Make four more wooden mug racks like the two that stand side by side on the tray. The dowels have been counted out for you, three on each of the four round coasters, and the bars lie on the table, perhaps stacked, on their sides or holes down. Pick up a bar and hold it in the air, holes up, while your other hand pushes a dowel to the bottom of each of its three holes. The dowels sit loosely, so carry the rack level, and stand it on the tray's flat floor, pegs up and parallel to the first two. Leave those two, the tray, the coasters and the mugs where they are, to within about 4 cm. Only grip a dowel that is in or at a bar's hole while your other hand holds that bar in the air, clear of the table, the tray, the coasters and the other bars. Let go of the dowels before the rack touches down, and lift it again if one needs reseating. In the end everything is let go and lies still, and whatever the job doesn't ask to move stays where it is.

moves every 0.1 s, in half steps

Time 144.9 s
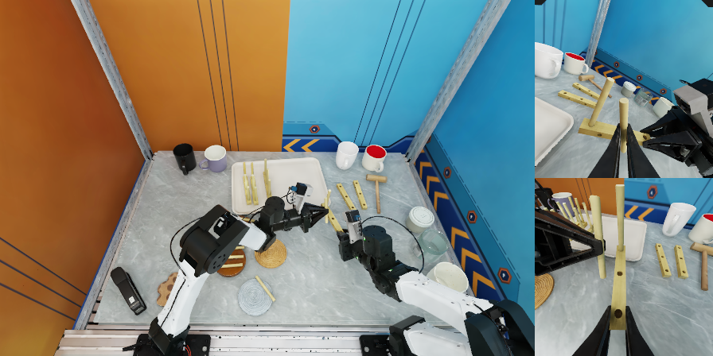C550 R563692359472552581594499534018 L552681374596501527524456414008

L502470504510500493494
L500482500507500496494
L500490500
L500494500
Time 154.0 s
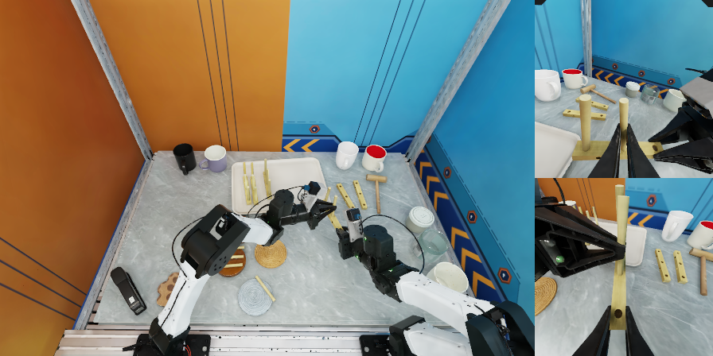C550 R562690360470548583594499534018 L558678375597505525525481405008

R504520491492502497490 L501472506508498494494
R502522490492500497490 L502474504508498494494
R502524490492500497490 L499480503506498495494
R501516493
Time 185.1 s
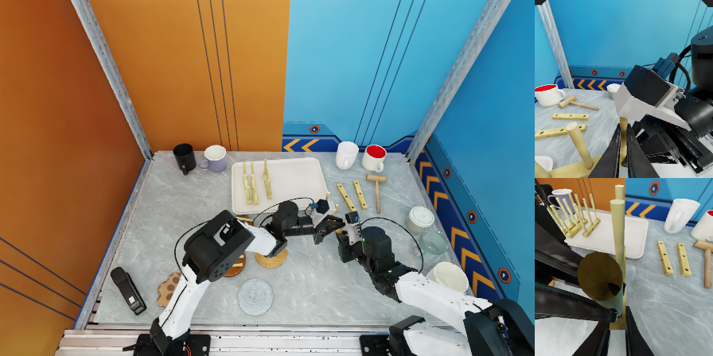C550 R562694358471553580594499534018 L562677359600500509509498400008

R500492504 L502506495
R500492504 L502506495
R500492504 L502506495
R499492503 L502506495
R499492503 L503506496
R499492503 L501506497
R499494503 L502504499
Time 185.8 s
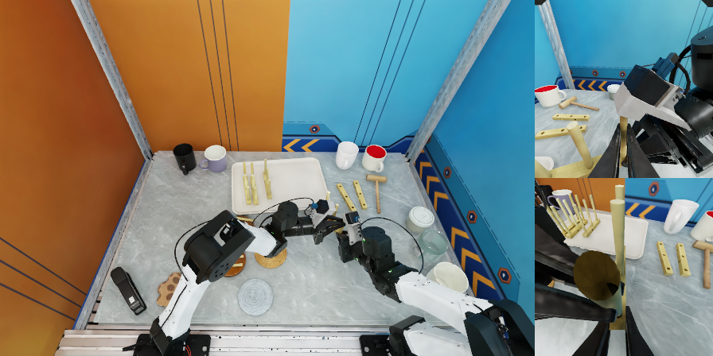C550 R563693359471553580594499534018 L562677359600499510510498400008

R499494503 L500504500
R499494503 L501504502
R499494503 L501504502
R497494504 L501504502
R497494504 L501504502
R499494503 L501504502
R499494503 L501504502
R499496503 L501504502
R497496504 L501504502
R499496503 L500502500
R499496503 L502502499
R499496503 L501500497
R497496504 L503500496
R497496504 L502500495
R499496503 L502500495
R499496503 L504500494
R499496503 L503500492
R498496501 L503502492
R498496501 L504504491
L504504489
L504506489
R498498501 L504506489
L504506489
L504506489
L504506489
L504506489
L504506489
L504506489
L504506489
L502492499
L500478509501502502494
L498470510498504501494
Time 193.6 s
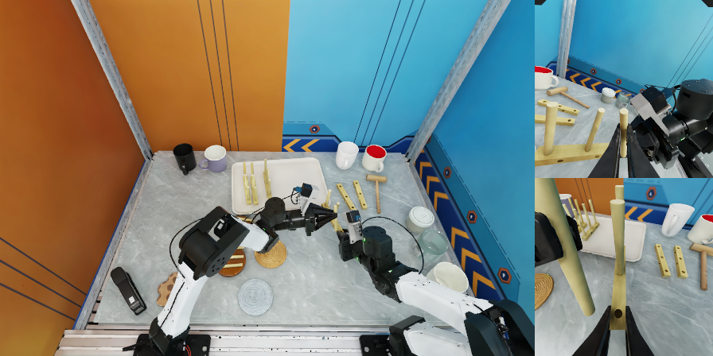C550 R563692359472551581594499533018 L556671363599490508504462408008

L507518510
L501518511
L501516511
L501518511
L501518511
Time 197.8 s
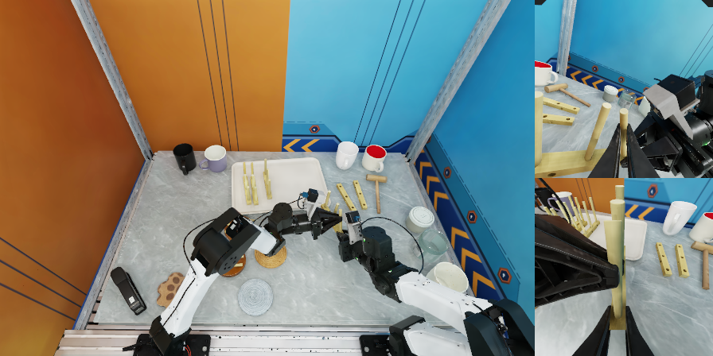C550 R563693359472552581594499534018 L561678364599490510505462408008

R498496501 L496514504
R498496501 L496514504
R501496502 L496514504
R501496502 L497514504
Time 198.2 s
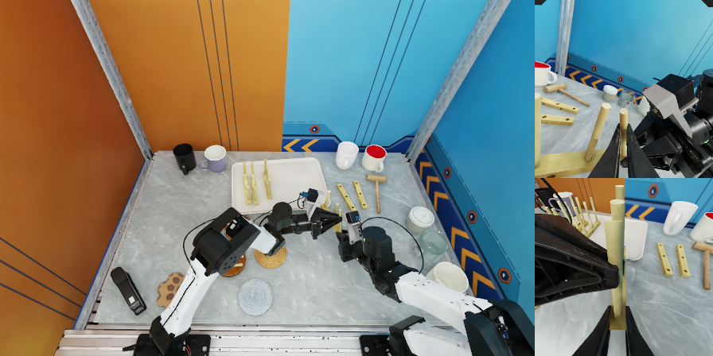C550 R562693359471552580594500534018 L561678364599490509504463407008

R501496502 L497514504
R501496502 L497514504
R502496504 L497514504496498504494
R502496504 L497514504496498504494
R502496504 L497512504496498504494
R502496504 L497512504
R502496504 L497512504
R502496504 L497510504
R502496504 L497510504
R502496504 L497510504
R502494504 L501508502502498504494
R502494504 L503506501504498504494
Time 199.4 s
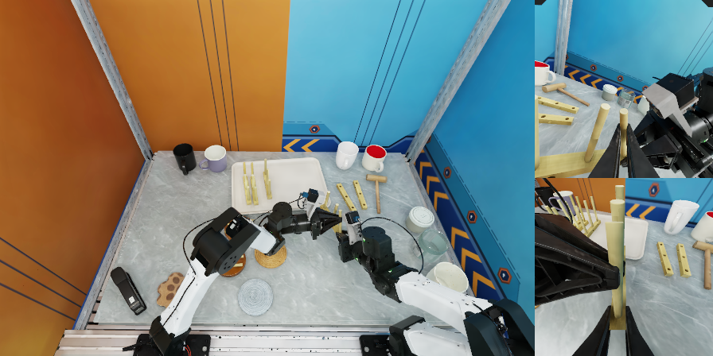C550 R562693359471552580594500534018 L561679364599490508504463407008

R502494504 L506504495515498508494
R502494504 L510500488526496512494
R500494504 L511500486534496514494
R499494503 L512500483535496516494
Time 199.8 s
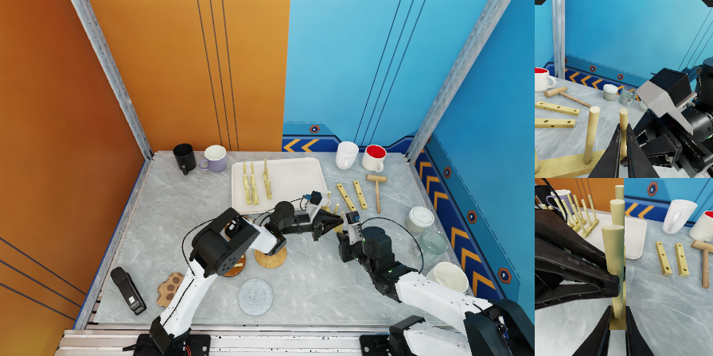C550 R563693359472553580594499533018 L562679362600493507505474404008

R497494504 L507500487528496511494
R496494502 L506498486526496512494
R496494502 L506498486528496511494
R494494501 L504498487523496511494
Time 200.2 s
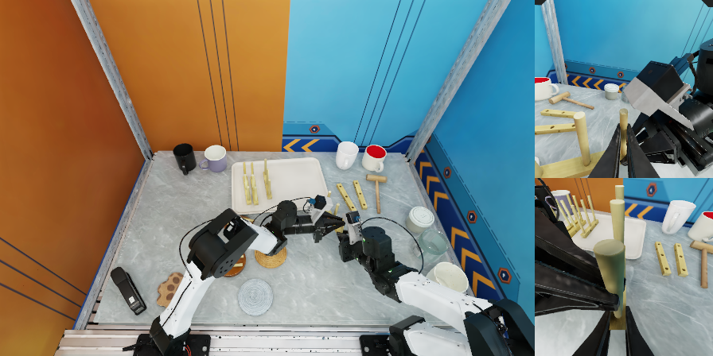C550 R563693359473552581594499533018 L563679360600497506506488401008

R496494500 L504496487521496510494
R496496500 L507494487521496510494
R496496502 L506496490514496506494
R496496502 L505496493509496504494
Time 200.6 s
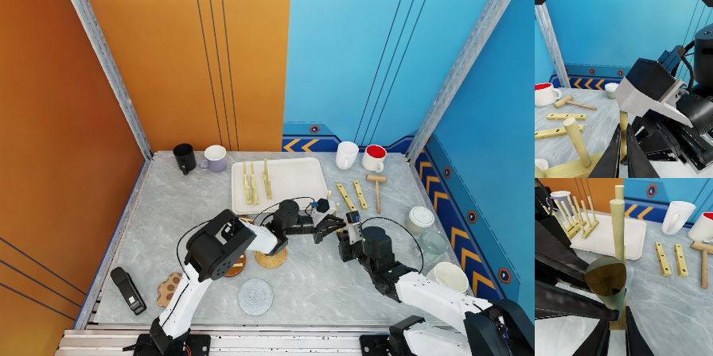C550 R563693359472552581594499533018 L563678359600500506506497400008

R496496500 L504496494505496502494
R496498500 L502496495
R498496501 L503496496
R498498501 L503496496
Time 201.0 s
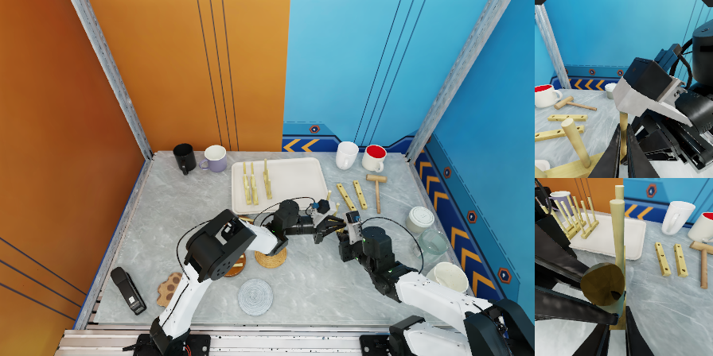C550 R563693359472552581594499533018 L563678359600501506506499400008

L503496496
R496498500 L503496496
L503496496498496501522
L503496496498496501522
L503494496500496500517
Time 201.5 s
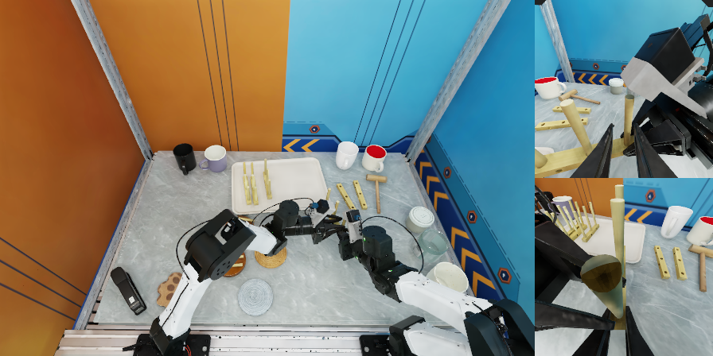C550 R563691360472550582594499533018 L562682362599505511511496401028

R502508495 L510474484505504493500
R503514492494500496490 L513466478507508492500
R503514492494500496490 L513464478506508490500
R503514492494500496490 L495464471506508495500
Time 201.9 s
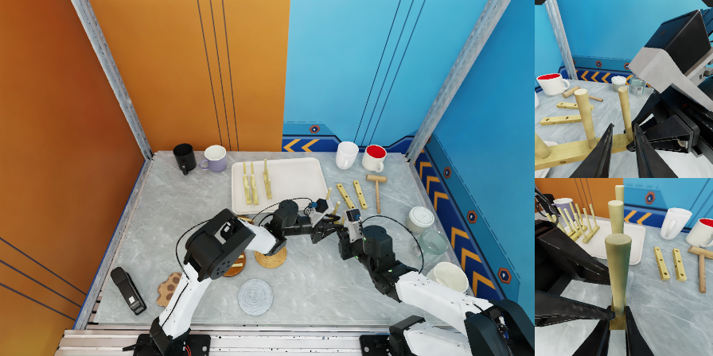C550 R563691360472549582594499533018 L561683362599506513513495401028

R504514494494500496490 L478464464506508499500
R502512495495500498490 L451468460505508511500
R499512498 L434472462504508522500
R498512501 L419486469501506533500
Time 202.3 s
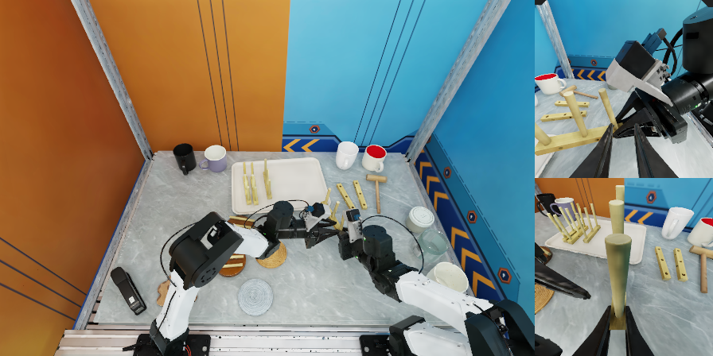C550 R562691360471549582594499534018 L555679354599512509509497400028

R496514502 L411498478498504541500
R498518501494500496490 L421510495498500537500
R495522503494502496490 L417528495496500540500
R492522506494502496490 L412542490493500544500
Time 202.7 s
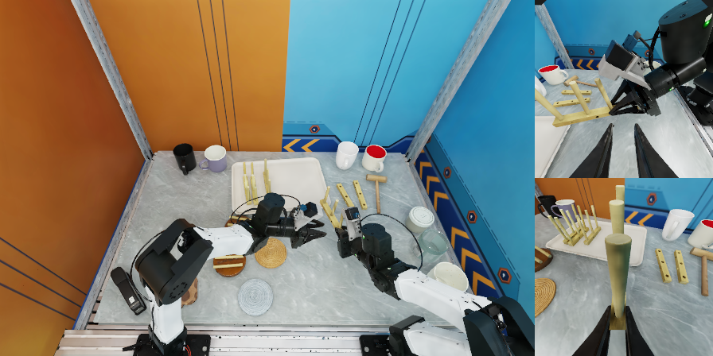C550 R561690361471549582594499534018 L544677351595529508509500400028

R494522505494502496490 L419540489493500539500
R496520509496504497490 L412532490494500541500
R493518513496506497490 L408532490495502543500
R493520513496504497490 L416530493495500538500
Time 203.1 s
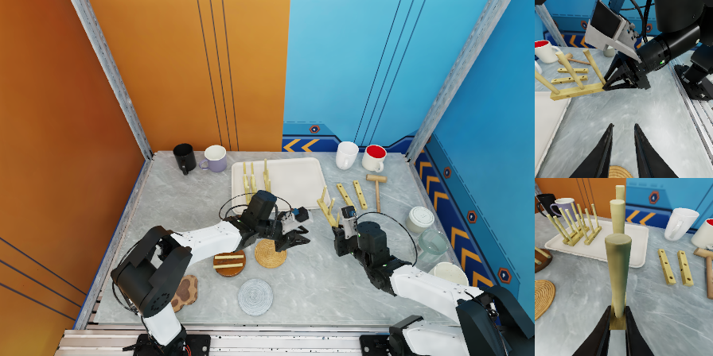C550 R559691363471550582594499534018 L532682348588548506508498400028

R489518519496506497490 L412526495497498539500
R489518523496506497490 L411520496498498541500
R488520521496506497490 L420510500500498536500
R486520525496508497490 L416508502501498538500
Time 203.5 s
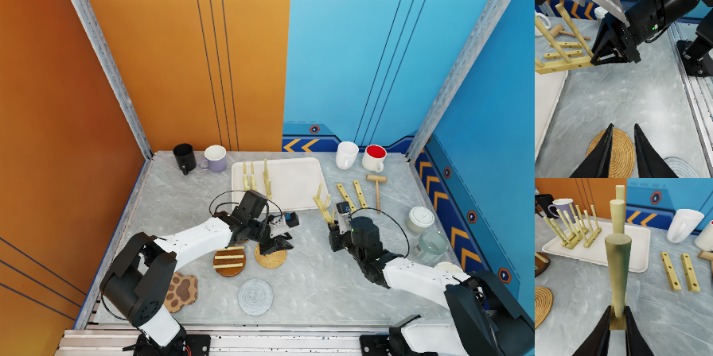C550 R556691367472550582594500533018 L520686346577564504508497400028

R482522527496508497490 L410512498500500540500
R486522525496508497490 L419510498500498536500
R485522528496508497490 L411510497499498538500
R485524528496510497490 L407510493500498540500
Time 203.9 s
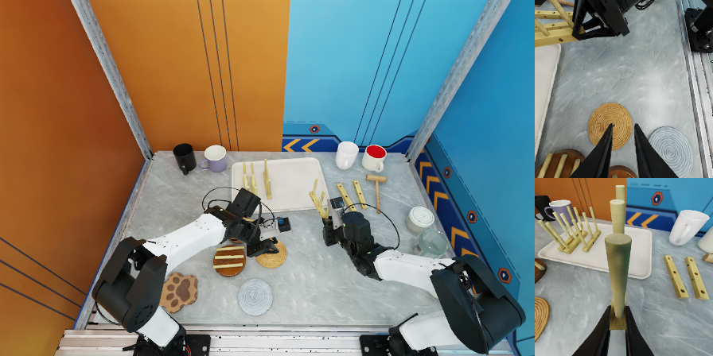C550 R552692372473550582595500531018 L509689344564577503507497400028

R486524525496508497490 L416506497500498536500
R484526526496508497490 L411506496499498538500
R485526528496510497490 L406508496498500541500
R486526525496508496490 L416506497500498536500
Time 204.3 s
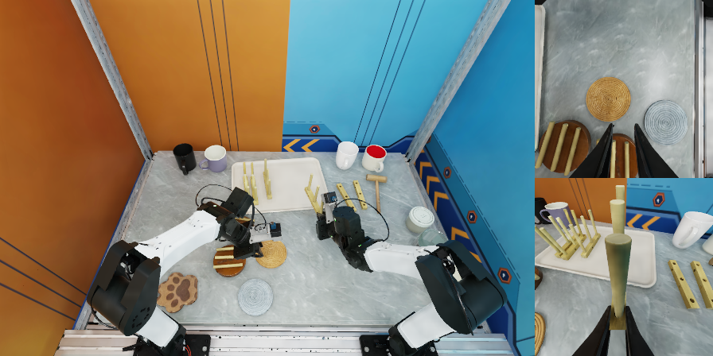C550 R549692377474549583596500530018 L499692342550586501507498400028

R482528527496508496490 L412508495500498540500
R484530530496510496490 L406512491498498546500
R488532521496508496490 L424508496498498537500
R487532522494508496490 L423510498498498541500
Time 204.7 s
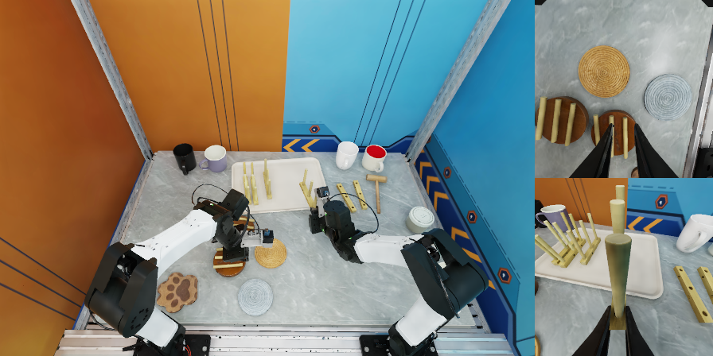C550 R544693383476549584596500528018 L487695340531595500506498400028

R484532526494510496490 L422514496498498546500
R477534538493510495490 L418520496497498553500
R474540538493510495490 L416528493495496556500
R479546535492510493490 L436522496495496543500
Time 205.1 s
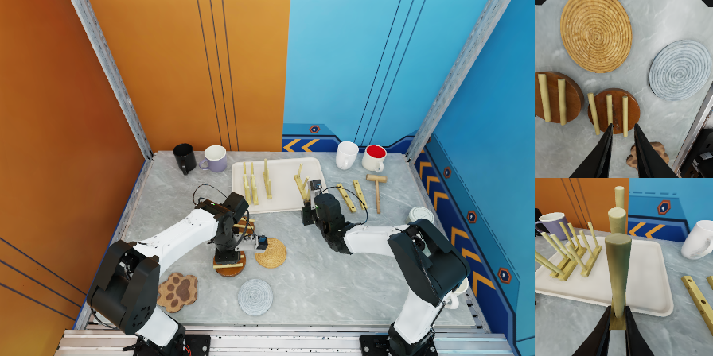C550 R538692390477546585597502525018 L477699339509600500506500400028

R480550532489510492490 L459512498496496529500
R480550532488510490490 L475502499498496514500
R479550530488510490490 L482500500498496510500
R479554530488512490490 L486500498496496506500
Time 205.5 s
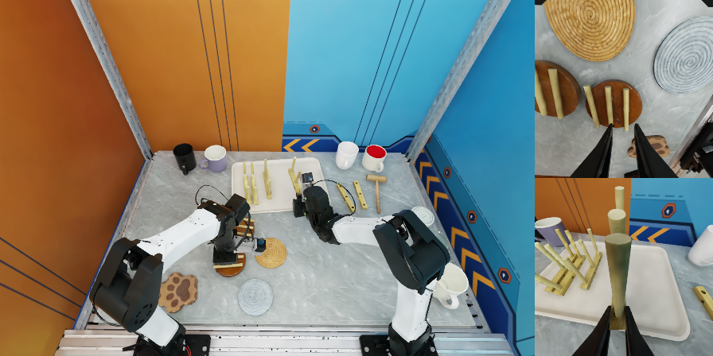C550 R532692398479545587597502523018 L474700339502600501506501400028

R479558530487512491490 L487500497496496506500
R481560530486512489490 L490500498496496504500
R483560529486510489490 L493500499496496502500
R483562529487510488490
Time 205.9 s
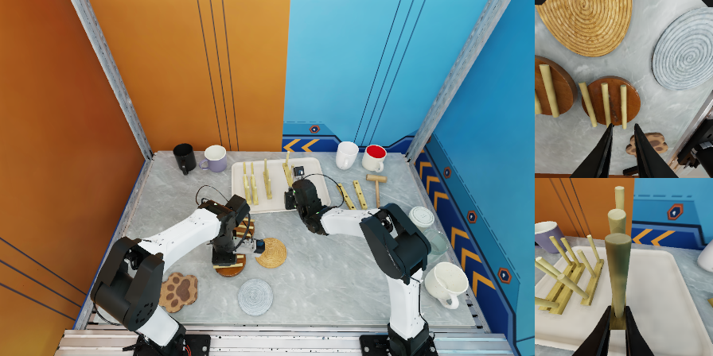C550 R526693406481545587598503520018 L473700338500600499506499400028

R482564527486510489490 L500498504
R479570524486510489490 L500498504
R477574521486510489490
R488570508487510488490
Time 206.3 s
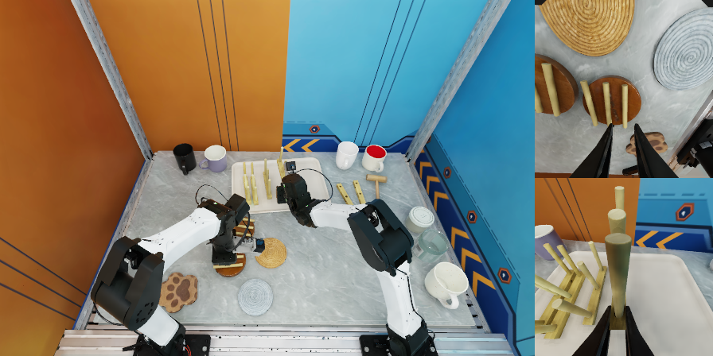C550 R520694412483545588598504517018 L473700338500600499507499400028

R494578501487510487490
R497580499487508487490
R500574500487508488490
R503574496487506488490
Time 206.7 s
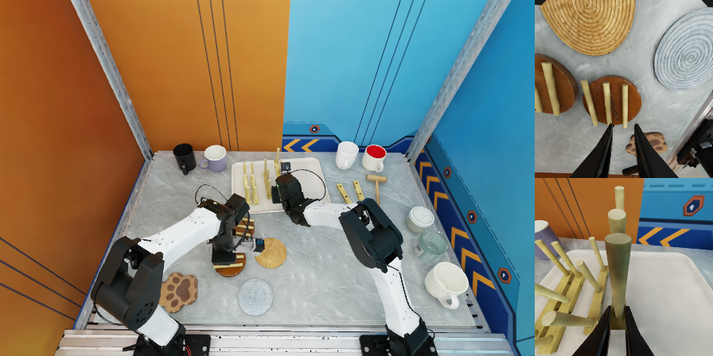C550 R517698414485546587599503516018 L473700338500600499507499400028

R507574492487506488490
R504572491488506490490
R506568490488506490490
R508568489490506489490
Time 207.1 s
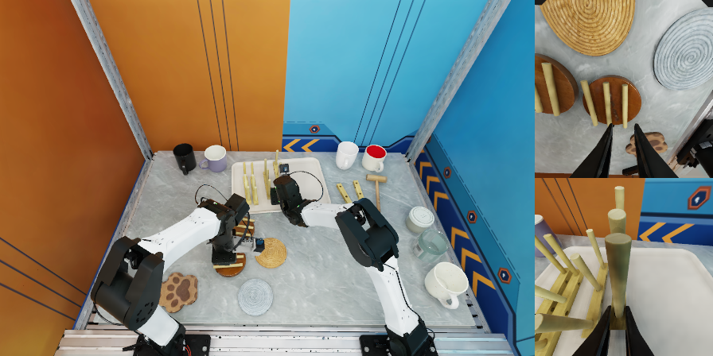C550 R516701415486547587599503515018 L473700338500600499507499400028

R510566488490504489490
R510568488490504489490
R510566488491504491490
R508562489493504490490
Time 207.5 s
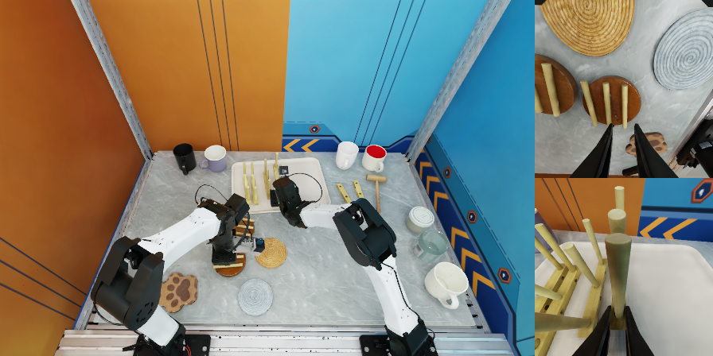C550 R516704414486548586599502515018 L473700338500600499507499400028

R508556489494504492490
R511550490494504492490
R511548490494504492490
R511548490494504492490
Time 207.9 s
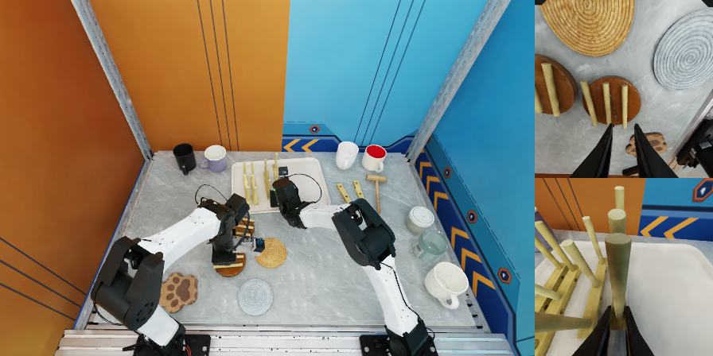C550 R516705414486548587599502515018 L473700338500600499507499400028

R511548490494504492490
R511546490494504492490
R509534491495502494490
R507518492
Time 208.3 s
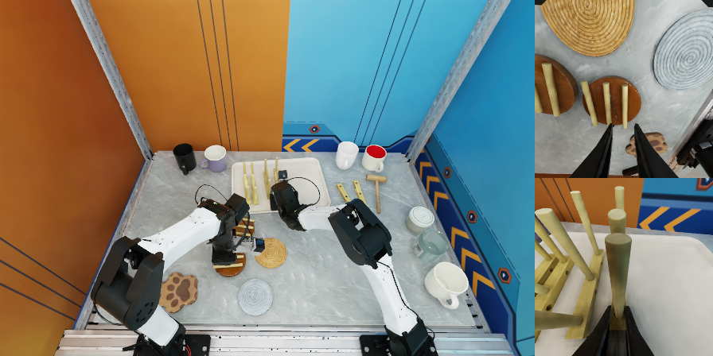C550 R517710414489550586599500513018 L473700338500600499507499400028

R506508495
R504504496
hold
R503502496
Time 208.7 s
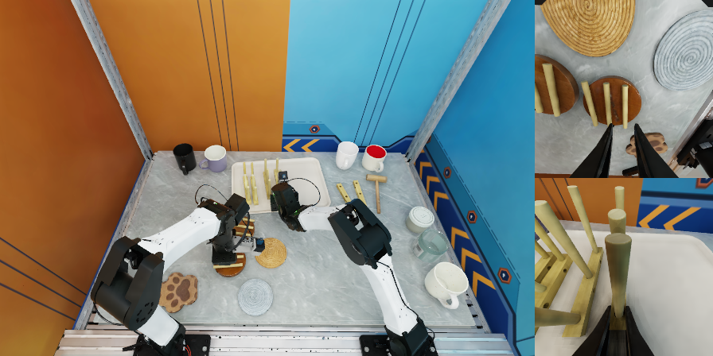C550 R517710413489550586599499513018 L473700338500600499507499400028

R503502496
hold
hold
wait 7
R501502497497500499518
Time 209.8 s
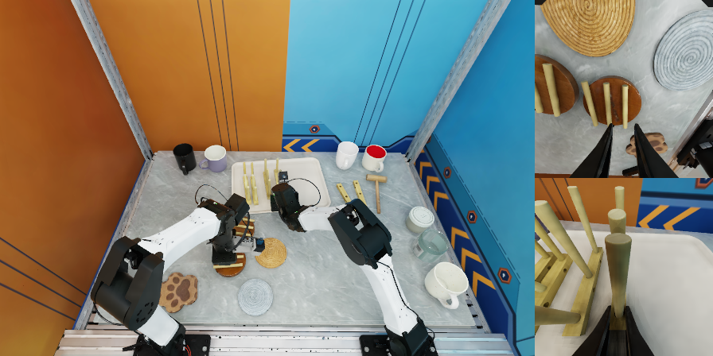C550 R517710413489550586599499513018 L473700338500600499507499400028

R502502499497500499517
R500502500497500499515
R496498500
R496498500
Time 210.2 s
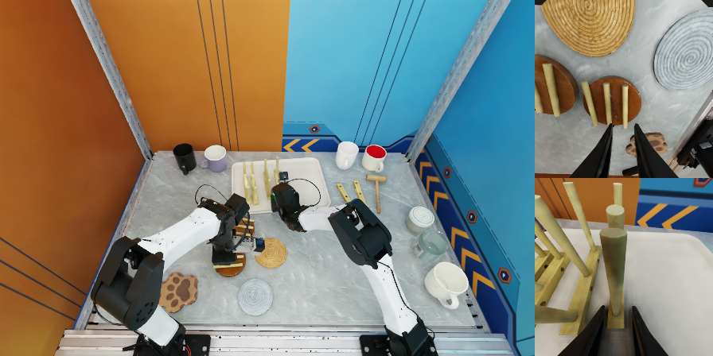C550 R518711413490551586599499512033 L473700338500600499507499400028

R496500500
R496498502
R496498502
R496484500
R497470499
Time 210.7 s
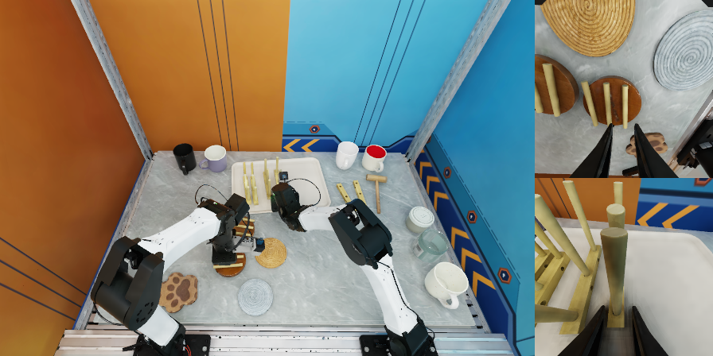C550 R518711413490552585599498513033 L473700338500600499507499400028

R497458495
R497446495
R498436479507500505500
R500428464512502505500
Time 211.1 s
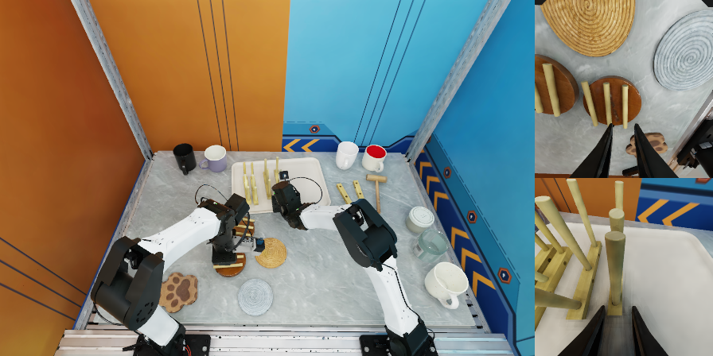C550 R519708409490556582599496514034 L473700338500600499507499400028

R517430449513500507500
R531434446513500507500
R529444470513502509500
R541444488517502512500
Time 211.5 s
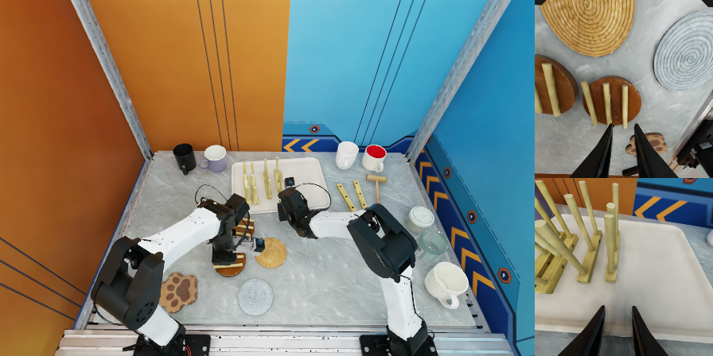C550 R524704398490559580599495516034 L473700338500600499507499400028

R552448496517500512500
R567452491516498510500
R575446498519496511500
R571440503521494512500
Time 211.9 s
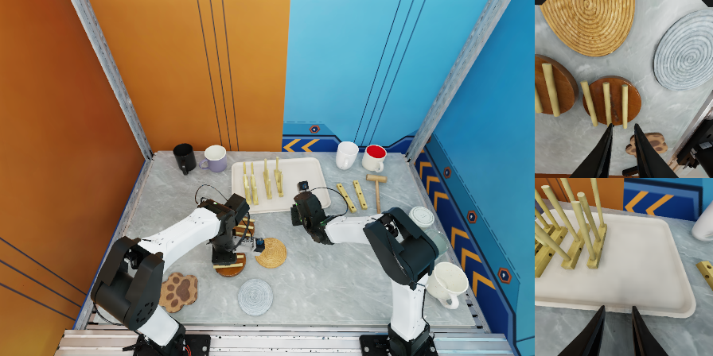C550 R536704393489560579599496517034 L473700338500600499507499400028

R570442501521490510500
R570448505521490510500
R572452509520488508500
R571456512520488508500
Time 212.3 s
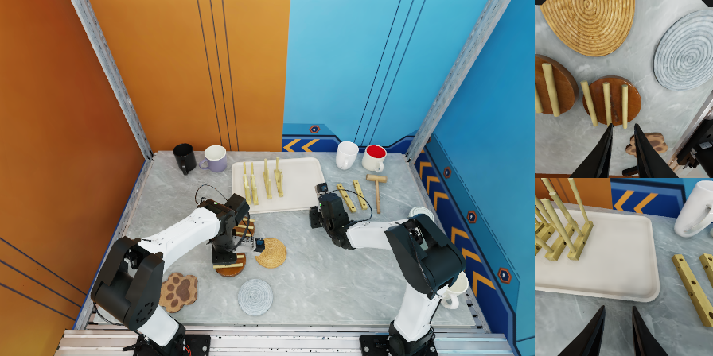C550 R549703390486560579598498519034 L473700338500600499507499400028

R571460516519486506500
R571462521519486506500
R572464522521486505500
R572468518520486504500
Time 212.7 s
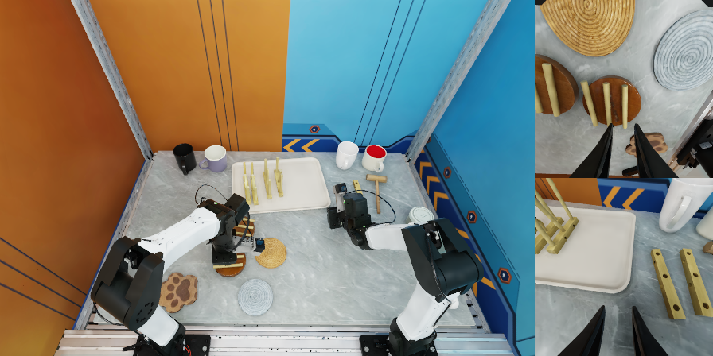C550 R565704389483561577598501521034 L473700338500600499507499400028

R572472515520486504500
R565472514521486503500
R542468517523486502500
R532468515522488500500
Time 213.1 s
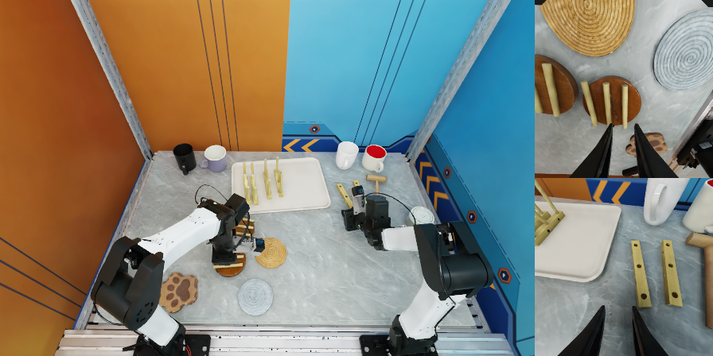C550 R577706388480561577597503524034 L473700338500600499507499400028

R529468517522490500500
R530472514521492498500
R532476515520496499500
R526476516520496499500
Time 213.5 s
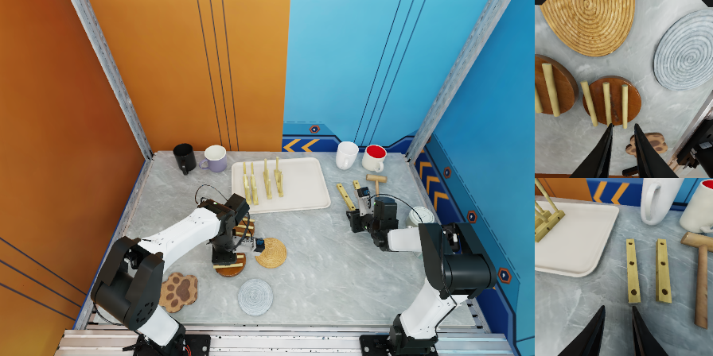C550 R581706388477560577596503526034 L473700338500600499507499400028

R521476516520496499500
R520478517519496497500
R519480515517498498500
R519482515517498498500
